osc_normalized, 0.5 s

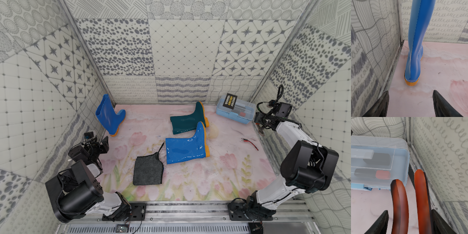R 465 -487 165, 68 -25 -69, -36 -93 -1, 59. L 338 495 128, 96 10 -27, 10 -99 1, 61. Camera -43 64 801, 63 -1 -77, 0 -100 1

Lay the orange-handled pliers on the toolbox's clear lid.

[0.423, 0.073, 0.080, -0.008, 0.022, -0.041, 0.62, 0.000, 0.000, 0.000, 0.000, 0.000, 0.000, -0.36]
